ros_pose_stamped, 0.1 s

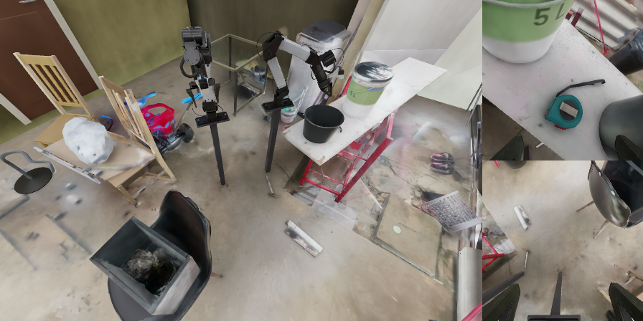R 269 -274 321, 49 0 -87, -1 -100 -1, 92. L 157 476 140, 59 37 -72, 77 -52 37, 87. Camera 981 -344 810, -59 18 -79, 31 95 -1
right_pose: {position: {x: 0.2690, y: -0.2736, z: 0.3213}, orientation: {x: -0.967, y: 0.005, z: -0.254, w: 0.004}}
right_gripper: {position: 0.0922}
left_pose: {position: {x: 0.1569, y: 0.4764, z: 0.1400}, orientation: {x: -0.786, y: -0.491, z: -0.376, w: 0.002}}
left_gripper: {position: 0.0874}

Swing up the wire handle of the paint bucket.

left_pose: {position: {x: 0.1499, y: 0.4746, z: 0.1514}, orientation: {x: -0.673, y: -0.580, z: -0.452, w: -0.079}}
left_gripper: {position: 0.0888}
